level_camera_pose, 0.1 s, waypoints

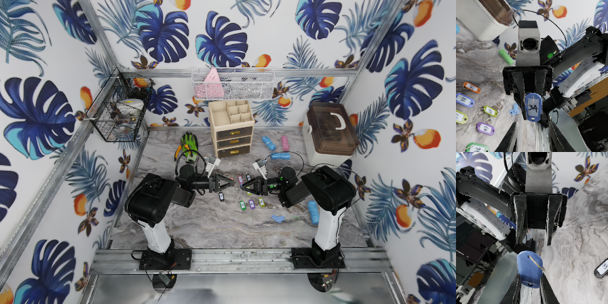R 71 731 380, -99 -3 -14, -12 75 66, 20. L 14 716 395, 100 1 0, 1 -76 -65, 33. Camera 892, 0 79 62, 100 0 0
R518683345401497486488575566020 L503679349600501500501424435033

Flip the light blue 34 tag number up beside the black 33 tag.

R518683345401497486489575565014 L510679349600502500502424435057
